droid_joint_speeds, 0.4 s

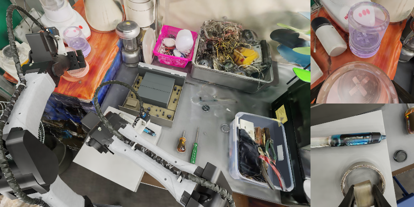R joints 60 121 111 -82 17 90, 244 94 122, 24 -17 -95, -50 -87 3, 29. L joints 17 109 97 -22 1 -1, 536 391 235, 80 23 -56, 29 -96 3, 93. Camera 84 9 699, 50 4 -86, 9 -100 1

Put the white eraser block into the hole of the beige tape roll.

[0.00, -0.01, -0.09, 0.09, 0.00, 0.00, 1.00, 0.00, 0.00, 0.00, 0.00, 0.00, 0.00, 0.00]
